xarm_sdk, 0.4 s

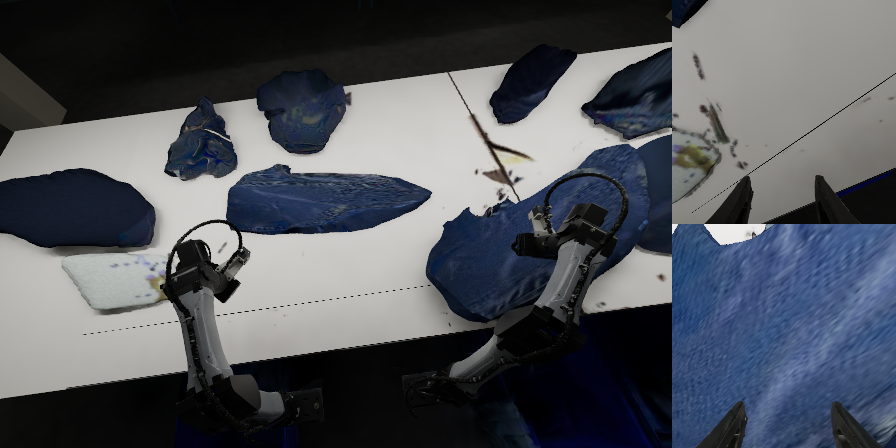R 341 -548 189, 29 -9 -95, -26 -97 2, 59. L 358 354 201, 23 9 -97, -67 -71 -22, 46. Camera 119 14 967, 45 -1 -89, -13 -99 -6
right.set_servo_cartesian([340.5, -547.8, 188.7, 179.0, -17.8, -14.9])
right.set_gripper_position(540)
left.set_servo_cartesian([357.9, 354.4, 200.7, -167.1, -6.0, -44.4])
left.set_gripper_position(422)

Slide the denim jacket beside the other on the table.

right.set_servo_cartesian([348.6, -546.2, 166.5, 178.4, -15.4, -14.9])
right.set_gripper_position(548)
left.set_servo_cartesian([357.9, 354.3, 200.7, -167.0, -6.0, -44.5])
left.set_gripper_position(432)
